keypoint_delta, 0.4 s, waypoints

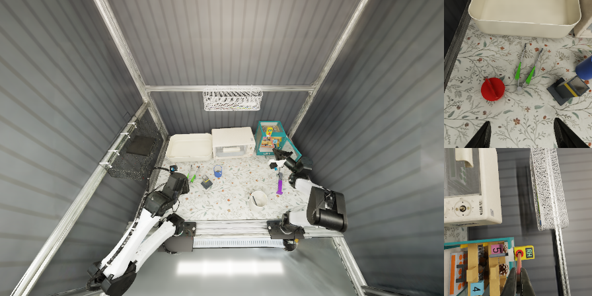R 320 632 499, -57 -4 82, 8 -100 0, 6. L -237 674 306, -11 71 69, 99 -1 17, 61. Camera 882, -1 77 63, 100 1 0

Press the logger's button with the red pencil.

R500501504502494500501506501 L500500500496500499505500501
